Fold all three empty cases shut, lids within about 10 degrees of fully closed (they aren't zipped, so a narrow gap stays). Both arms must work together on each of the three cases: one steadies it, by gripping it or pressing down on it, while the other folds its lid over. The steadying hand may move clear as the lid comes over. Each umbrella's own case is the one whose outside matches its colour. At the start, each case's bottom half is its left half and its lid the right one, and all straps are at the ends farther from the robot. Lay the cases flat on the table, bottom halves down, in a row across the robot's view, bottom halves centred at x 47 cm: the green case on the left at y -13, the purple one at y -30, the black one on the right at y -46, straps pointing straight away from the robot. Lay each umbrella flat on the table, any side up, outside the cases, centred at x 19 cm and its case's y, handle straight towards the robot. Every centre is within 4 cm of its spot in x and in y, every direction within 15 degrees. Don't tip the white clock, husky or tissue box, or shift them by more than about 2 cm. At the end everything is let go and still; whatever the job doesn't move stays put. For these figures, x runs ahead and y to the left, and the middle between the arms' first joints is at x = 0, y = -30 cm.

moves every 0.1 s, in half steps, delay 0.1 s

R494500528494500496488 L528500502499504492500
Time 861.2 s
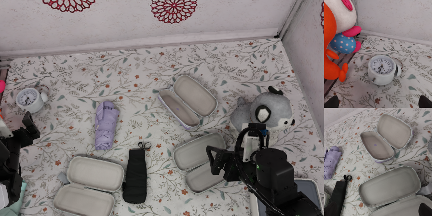C562 R539670311461556573589545513094 L387678337470530591594495533094

R486502553489500491488 L558502506495508482500
R478494579487498489482 L580502508494510475494
R475472592495496492488 L584498508494508469494
R475460596501496492482 L578494508494504469493
R477456596500494494487 L575494510492504469500
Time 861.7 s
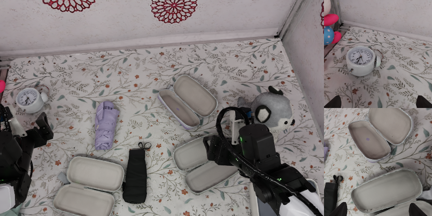C562 R536675321466570563592540506068 L400680338482537591596486525087

R475466592499494492482 L575494510492502469495
R477476589495492492488 L575494510490502469500
R478484583489492489482 L575494510490500471495
R480488579487492489487 L575492510488500473500
R482490577485492489481 L575492510488498473495
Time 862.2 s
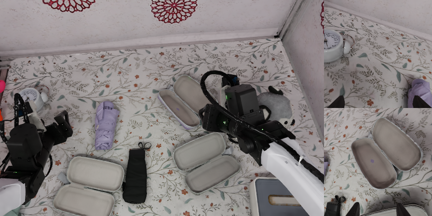C562 R531670340468574559593535506039 L418681339495545589594471520080

R483494571483492489488 L575494510488498475500
R485496571479490488482 L574500508486496475495
R485500569479490488488 L574508508484496477500
R485502565477490488482 L574512508482494479495
R485506559475490488488 L574512508481494481500
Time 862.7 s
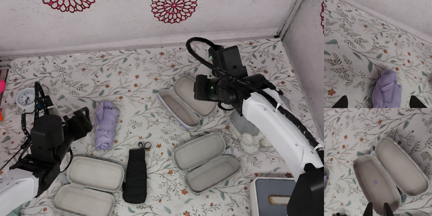C562 R526667359470581551595531507007 L436679341506551586589459518072

R494510532479492490500 L574508508481492481495
R502514504484494495500 L572508508481492481500
R510516481486496495500 L572508508481490483495
R507512485490496497500 L572510506481490485500
R507506490494496498500 L572510506481488487495
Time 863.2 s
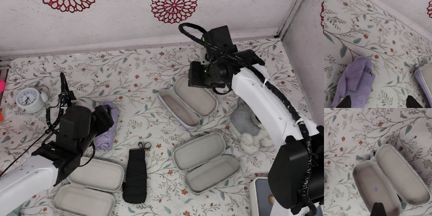C562 R524668366472585544596528507000 L453680343514558580584451521065

R504504494 L572510506481488487500
R504502498 L570510505481486488495
L570510505481486488500
L570512503481484490495
L568514503481484492500
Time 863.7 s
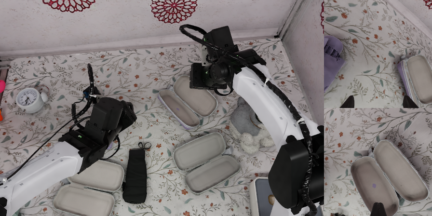C562 R524668364472587541596527508000 L471680345518564575579445528057

L568514503483482493495
R500504502 L566514503482482495500
L564514503482480495495
L564514503482480497500
L536514499486484499500
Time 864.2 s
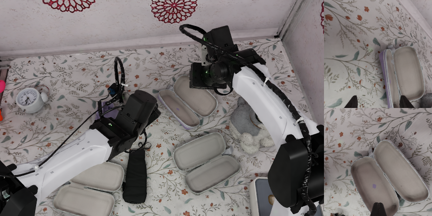C562 R524668365472587541596527508000 L489680346519569570573443537050

L530516496486484501500
L524518496488484503500
L532514502490484503500
L520514500492486503500
L514514495492488505494
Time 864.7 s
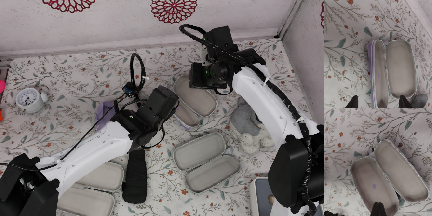C562 R524668365472587541596527508000 L499680347518572567569442544049

L508514499492488505494
L510512501494488506500
L510514499494490506500
L508514497496490506500
L508514499496492506500
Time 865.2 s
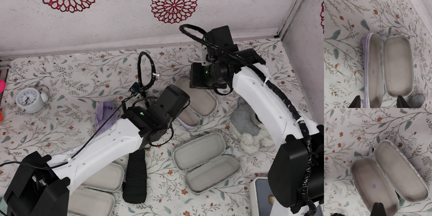C562 R524668365472587541596527508000 L504681347516574565566443548043

L506512500496492506500
L506510500496492506500
L500510500496492506500
L496512498498494506500
L492514497498494506500
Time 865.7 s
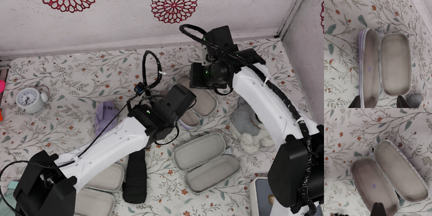C562 R524668365472587541596527508000 L507681347516575565565443550043

L490514497497494508500
L490514497497494508500
L490514497497494508500
L494510498498496506500
L496504500
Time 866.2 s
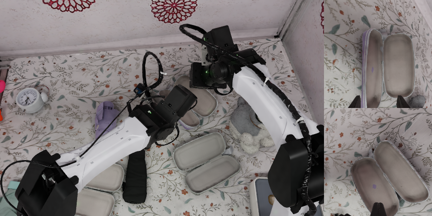C562 R524668365472587542596527508000 L506682347513576564565445552043

hold
hold
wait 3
L502526506
L503554510
L505574516500502500500
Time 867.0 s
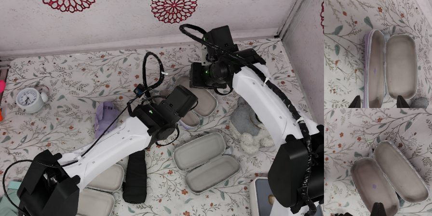C562 R524668365472587542596527508000 L506683347511576564565446553043

L503586516
L504576520
L506558525
L506542531502504496500
L505532535504504496500
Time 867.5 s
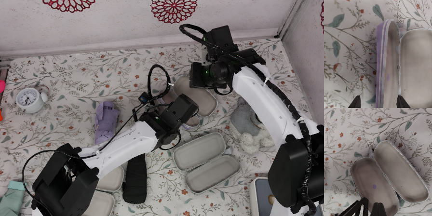C562 R524668365472587542596527508000 L507698349510577563566448554043

L504516530504504496494
L506502523504506496494
L507490515502506496500
L507488513502506494500
L505492510502504496500
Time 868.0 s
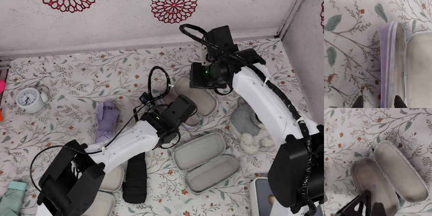C562 R524668365472587542596527508000 L507701352510577564566447553038

L503498508
L502498506500504498483
L502498504500504498483
L502500502500502498491
hold
